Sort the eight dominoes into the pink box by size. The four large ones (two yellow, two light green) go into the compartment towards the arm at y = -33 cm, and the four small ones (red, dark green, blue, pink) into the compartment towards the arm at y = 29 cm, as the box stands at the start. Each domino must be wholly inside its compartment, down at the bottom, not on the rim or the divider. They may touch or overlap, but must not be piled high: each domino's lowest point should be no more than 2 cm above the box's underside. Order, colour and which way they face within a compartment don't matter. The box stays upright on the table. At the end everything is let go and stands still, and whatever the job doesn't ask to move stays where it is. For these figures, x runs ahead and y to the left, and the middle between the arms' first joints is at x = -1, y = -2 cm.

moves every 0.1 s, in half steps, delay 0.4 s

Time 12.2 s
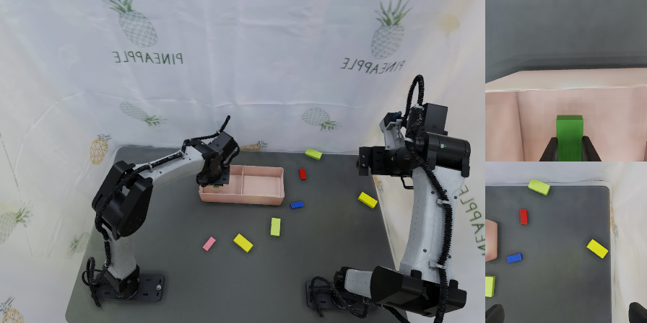C559 R586655346500589545600501497094 L478718364506597522600495493018

L483538513505496512490
L483536511505496512490
L483538511505496512490
L483536511505496512490
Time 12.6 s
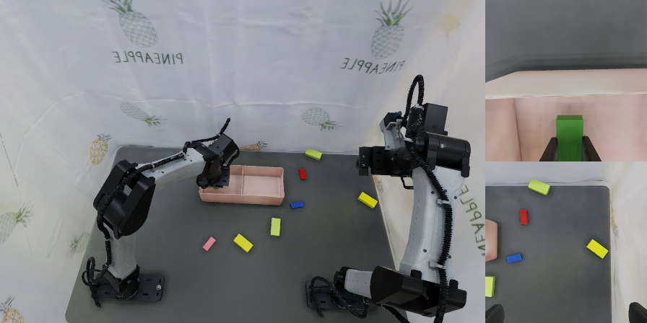C559 R586655346500589545600501497094 L478720364506597522600496493018

L483532509505498510490
L488520507502498506490
L494506506
L498498506
L498498504
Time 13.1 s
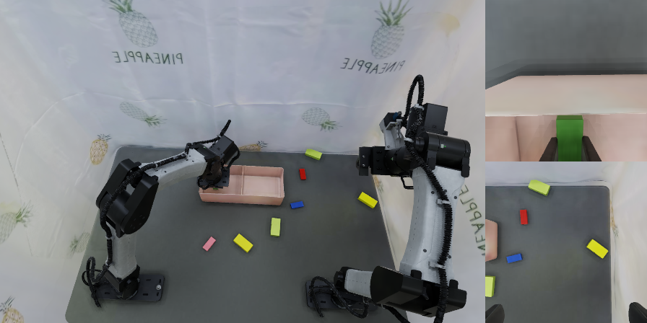C559 R586655346500589545600501497094 L477724364502597522600499494018

hold
hold
hold
L498498500500500500514
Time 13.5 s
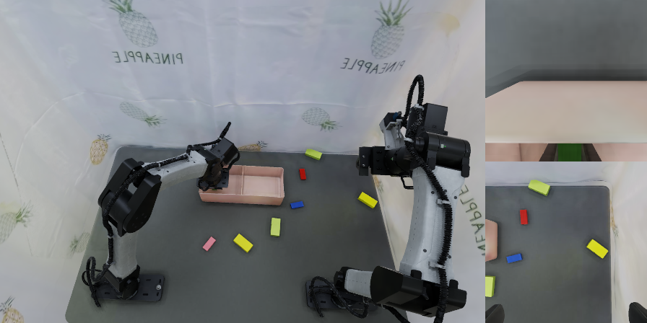C559 R586655346500589545600501497094 L476725365501597524600500495018

L500498498500500500507
L500470498500502500506
L500442498
L491420485494502504500
L484402473488504507500
L485386459490512503508
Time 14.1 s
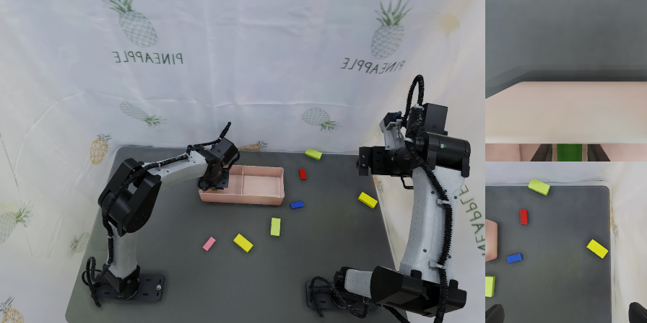C559 R586655346500589545600501497094 L476725365501597524600500495025

L488374447494522500508
L497386430500528494513
L510404417503534490509
L513438401499536492505
